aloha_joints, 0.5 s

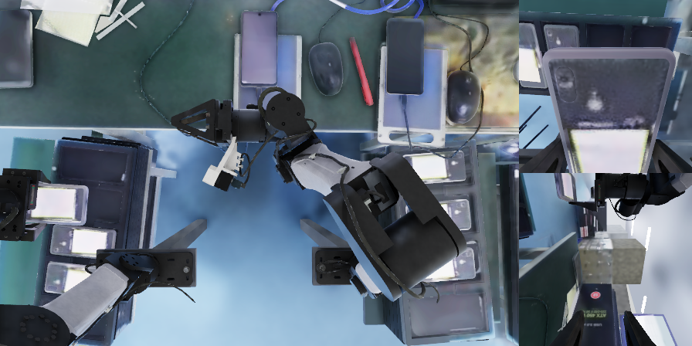R joints 33 113 42 70 -56 -91, 281 124 144, 2 100 0, 1 0 100, 39. L joints 52 87 55 -59 1 -34, 142 419 55, -2 -3 -100, 100 -7 -2, 79. Camera 177 1 705, 3 -2 -100, -1 -100 2
[0.912, 1.520, 0.954, -1.033, 0.011, -0.594, 0.86, 0.582, 1.977, 0.737, 1.221, -0.975, -1.595, 0.42]

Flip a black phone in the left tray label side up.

[0.984, 1.722, 0.761, -0.606, 0.019, -0.488, 0.72, 0.582, 1.977, 0.737, 1.221, -0.975, -1.597, 0.44]
